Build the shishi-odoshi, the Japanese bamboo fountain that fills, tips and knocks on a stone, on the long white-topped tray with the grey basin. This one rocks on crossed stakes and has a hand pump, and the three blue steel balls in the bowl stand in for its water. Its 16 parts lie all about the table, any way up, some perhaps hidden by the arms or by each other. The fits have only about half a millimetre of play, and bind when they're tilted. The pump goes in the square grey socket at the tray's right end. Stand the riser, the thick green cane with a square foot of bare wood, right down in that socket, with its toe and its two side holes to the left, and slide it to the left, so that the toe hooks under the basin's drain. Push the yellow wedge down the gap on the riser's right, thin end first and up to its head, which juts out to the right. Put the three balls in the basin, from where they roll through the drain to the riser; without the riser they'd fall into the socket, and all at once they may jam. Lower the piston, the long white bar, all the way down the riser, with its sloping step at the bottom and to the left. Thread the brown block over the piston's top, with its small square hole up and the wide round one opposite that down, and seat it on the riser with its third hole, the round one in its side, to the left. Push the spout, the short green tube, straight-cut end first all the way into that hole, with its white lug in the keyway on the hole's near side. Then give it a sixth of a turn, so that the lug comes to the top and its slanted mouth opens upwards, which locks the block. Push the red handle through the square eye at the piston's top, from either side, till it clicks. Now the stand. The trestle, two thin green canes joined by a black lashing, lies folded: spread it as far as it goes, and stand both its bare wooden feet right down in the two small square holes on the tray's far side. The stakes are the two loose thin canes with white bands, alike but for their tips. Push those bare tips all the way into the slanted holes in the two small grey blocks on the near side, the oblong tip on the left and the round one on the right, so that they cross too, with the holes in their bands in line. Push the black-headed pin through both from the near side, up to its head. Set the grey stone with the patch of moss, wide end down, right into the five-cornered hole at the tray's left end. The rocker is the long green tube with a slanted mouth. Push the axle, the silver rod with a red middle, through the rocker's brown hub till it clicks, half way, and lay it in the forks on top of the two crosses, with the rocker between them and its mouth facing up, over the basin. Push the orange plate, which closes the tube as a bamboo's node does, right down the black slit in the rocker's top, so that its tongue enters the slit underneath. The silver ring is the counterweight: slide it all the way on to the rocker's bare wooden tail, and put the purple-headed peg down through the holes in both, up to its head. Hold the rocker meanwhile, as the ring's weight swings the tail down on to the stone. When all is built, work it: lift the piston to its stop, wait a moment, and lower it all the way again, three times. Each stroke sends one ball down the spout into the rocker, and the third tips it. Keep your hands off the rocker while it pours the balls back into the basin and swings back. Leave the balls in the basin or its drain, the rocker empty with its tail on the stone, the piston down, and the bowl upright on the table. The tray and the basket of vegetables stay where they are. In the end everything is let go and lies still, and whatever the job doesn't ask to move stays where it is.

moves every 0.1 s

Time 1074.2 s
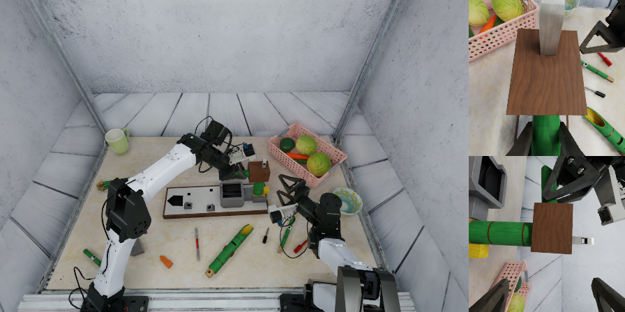C550 R537672364437510577493401508083 L510676376568573502509494401025

L495500497477501497490
L495500497482499497490
L497500496486499497490
L497500496489498497490
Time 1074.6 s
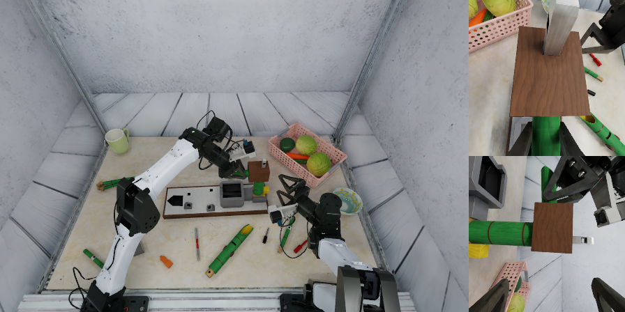C550 R537672364437510577493401508083 L510676376568573492507483402025

L497500496490498497490
L497500496490498497490
L497500496490498497490
L498500496490498497490
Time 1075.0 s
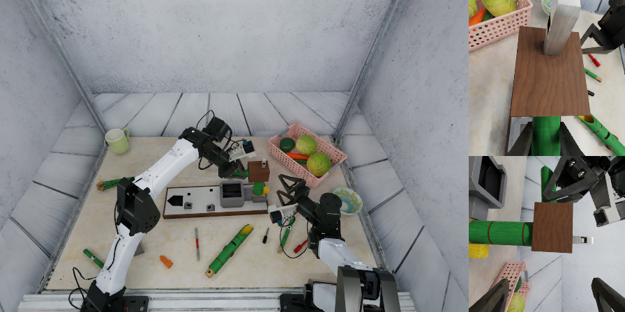C550 R537672364437510577493401508083 L510676376569572491507481402025

L498499496491498498490
L498499496493498499490
L498500496496499500490
L498500496497499501490
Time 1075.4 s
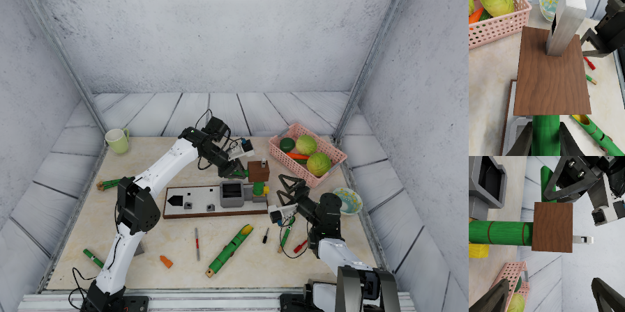C550 R537672364437510577493401508083 L510676376570570488507477403025

L498500496
L498500496
L498500496
L498500497
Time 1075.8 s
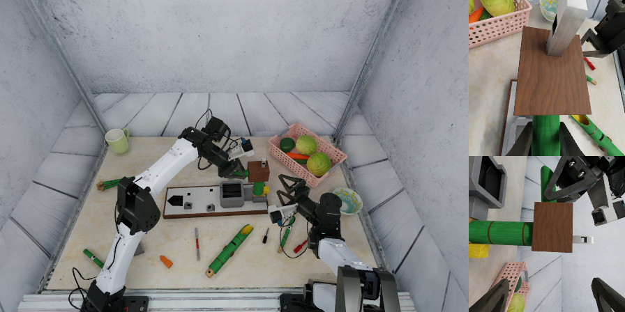C550 R537672364437510577493401508083 L510676376570570488507476403025

L499500497
L499499498
L499499498
L499499498
L499499498
L499499498
L499499498
L499499498
L499499498
L499499498
hold
L499499498500500500514
L499500498500500500514
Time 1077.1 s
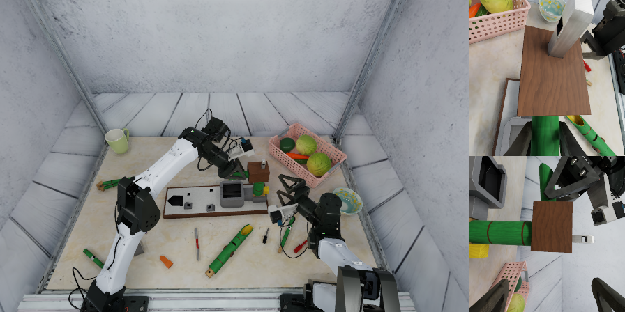C550 R537672364437510577493401508083 L510676374571569484510468406033

L499500502504501501510
L500499508511503501500
L500498509512504500500
L500498509512504500500
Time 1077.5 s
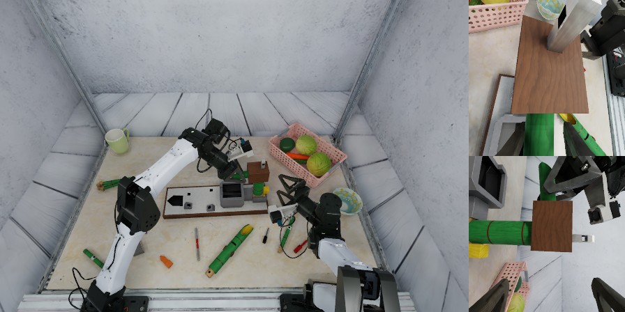C550 R537672364437510577493401508083 L509677373570569482511465407038

L500498509512503500500
L500497508510502500500
L500497508508501500500
L501499506505501500500
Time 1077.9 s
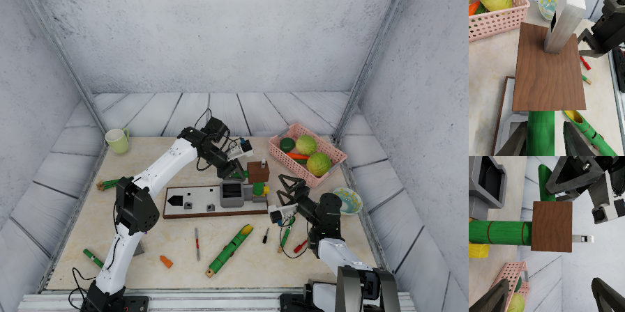C550 R537672364437510577493401508083 L509675375570570486509472404038

L501502504
L502501502
L501504501
L501504501
L501504501
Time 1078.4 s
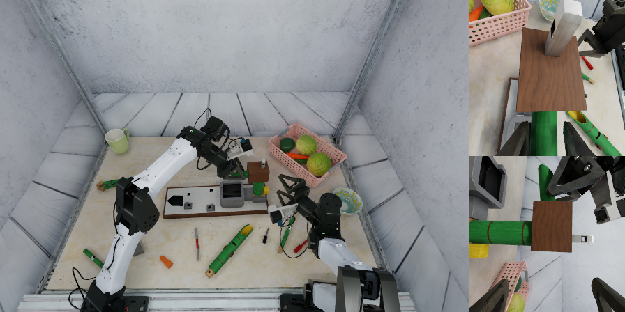C550 R537672364437510577493401508083 L509674376570570488508475403038

L501504500
L500506499
L500507499
L500507499
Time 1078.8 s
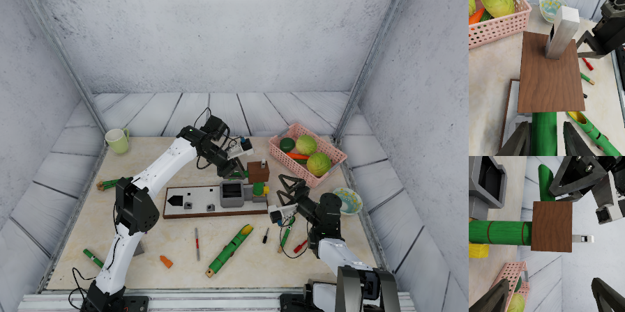C550 R537672364437510577493401508083 L509674376570570488508476403038

R500500500496501503460 L493500501
R500501499492503505460 L486494502499500500500
R501502499487506509470 L481488502
R501501499484509512491 L477483504500501500500
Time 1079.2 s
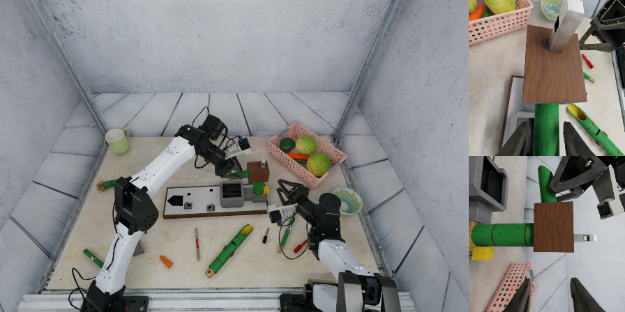C550 R537673363439513578498401515038 L506673377570571488509475404038

R503503500481511515495 L472479499501499500500
R504504500478512516500 L469480494502498500500
R505504501479513515500 L462487486500495502500
R505503501481512514500 L459479486504493500500
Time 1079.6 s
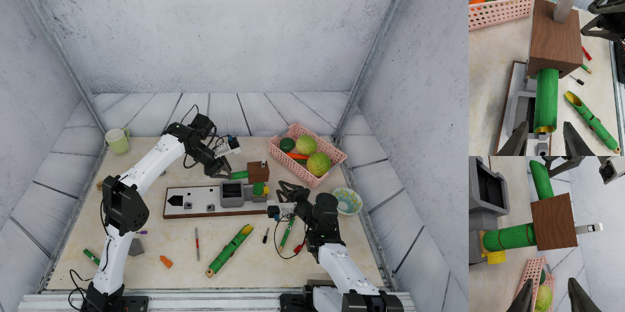C550 R537674362445520581513406531035 L496673375568573488514472405038

R504504501483511513500 L460472490508491499500
R505504501484511512500 L459474493510490499500
R504502501485511511500 L459481495509488500500
R504499501486511511500 L456489494507487501500
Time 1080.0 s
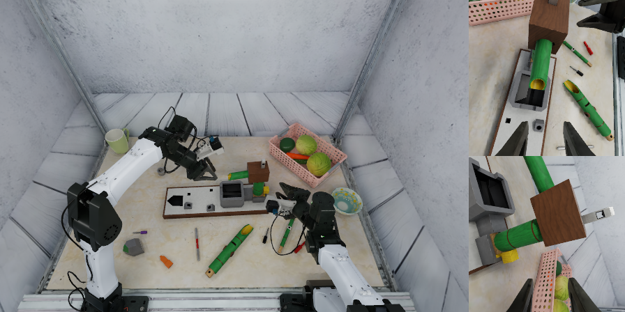C550 R538676362451527583526414544035 L483668370568574499523477405038

R503497501490508508500 L468492498506490501500
R503498501490508508500 L468493498506489501500
R503499500490509509500 L466495496506489501500
R502497500489510510500 L458499491505486502500
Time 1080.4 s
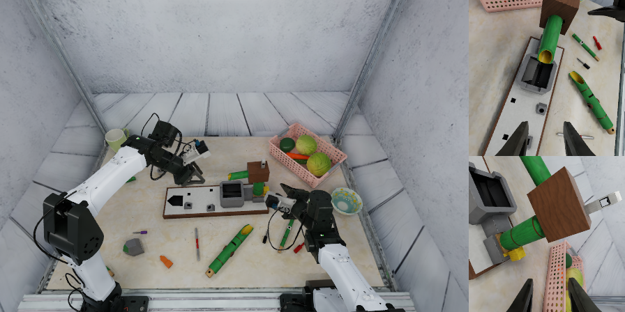C550 R538678362455533583535421551035 L472669368566575507533480408038

R502495500492508508500 L466494495505489501500
R503495501492509508500 L467493496506488501500
R503496500491510508500 L465496495506487501500
R502496500490511509500 L457502491505485502500
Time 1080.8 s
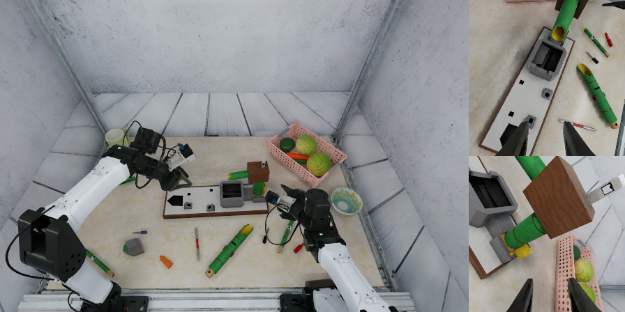C550 R538679361459539583544429555035 L460669365563576517545483412038

R503494500493509508500 L467498494505488502500
R504495500493510508500 L467497496506487502500
R503496499492511508500 L465499495505486502500
R502495500491512509500 L456504491504483502500
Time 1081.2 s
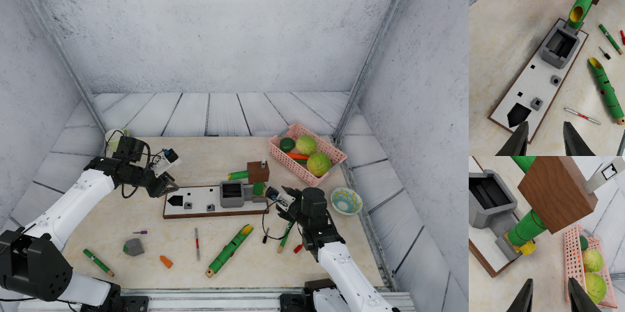C550 R539680360464544582554437557035 L449671362558577528556487419038

R503494500491514510500 L453502491505481502500
R505495500490515510500 L454501491505481503500
R505498499490515509500 L458501492505482503500
R505499499489516509500 L457502493504481503500
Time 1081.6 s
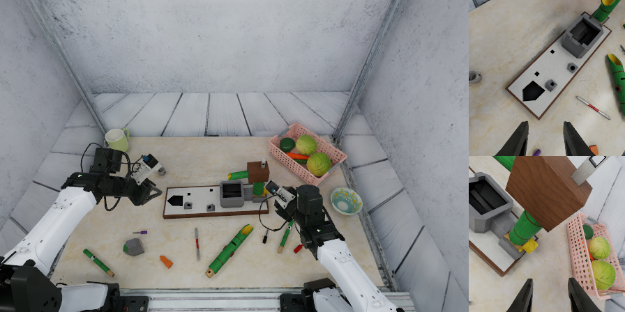C550 R539680360470549582564446555035 L436672359551577539570490429038

R505500499489517509500 L456504492504480503500
R505500499490516509500 L460504492504482503500
R505500499491518509500 L460504492504482503500
R506500499491520509500 L459504492504481503500
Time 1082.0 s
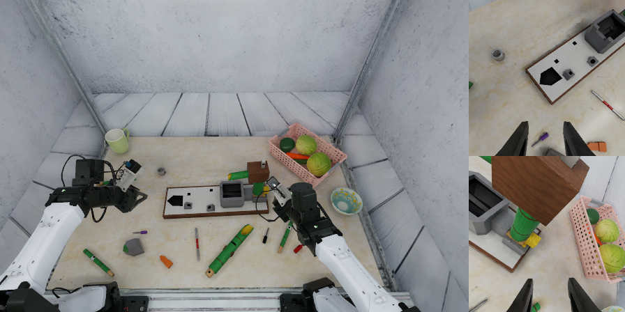C550 R539681359477556580575457551035 L424673356541577549582493443038

R505499499493518507500 L465503493503483503500
R507499500493521507500 L468503493503484503500
R507499499493523507500 L469502494503485502500
R507500499494526507500 L476502495502488502500
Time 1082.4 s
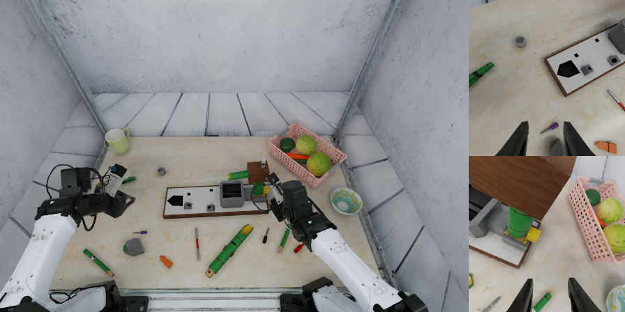C550 R539683358489563577586467539035 L412675353529577557591496459038

R509500498495529507500 L486500497502493502500
R511502496496531507500 L495499500502497501500
R512502494497531507500 L497499500
R514505489497531509500 L498499500
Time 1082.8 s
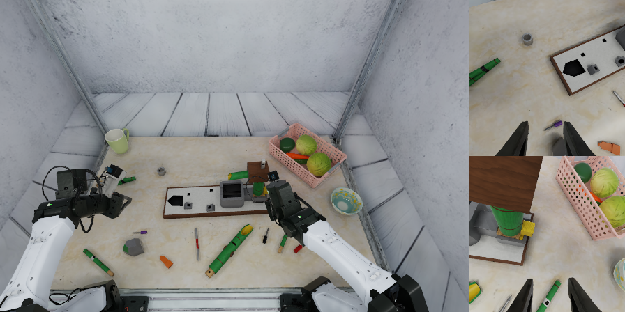C550 R539685356504567574595474518035 L410675353527577558592497462038

R515507485497530510500 L498500499
R516511480496529512500 L498499499
R515514476495528513500
R514516473494527513500 L498499501
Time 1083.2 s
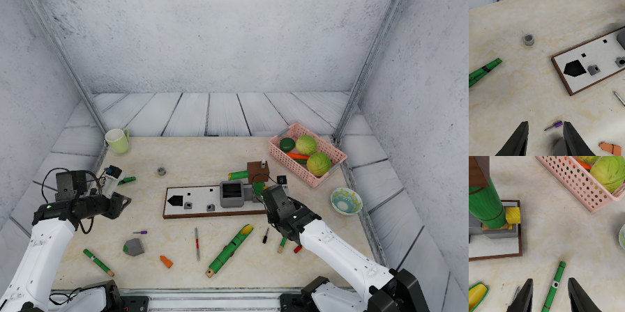C550 R542690350514572567599485495035 L410675353526576559593498463038

R514519471493527513500
R515521468493528512500
R515524467493528511500
R516527464492528509500
